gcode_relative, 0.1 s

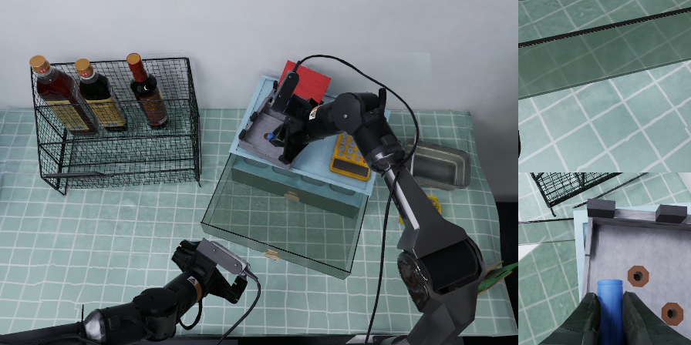R 404 -45 249, 25 51 -83, 91 -40 3, 14. L 176 67 140, 54 -35 -77, -55 -84 0, 99. Camera -1 1 937, 43 -1 -90, 0 -100 1

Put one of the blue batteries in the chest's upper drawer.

T1 G91 G1 X-12.6 Y4.3 Z-6.1 A0.1 B0.5 C0.4 S8.5
T2 G91 G1 X0.0 Y0.0 Z0.0 A0.0 B0.0 C0.0 S99.8
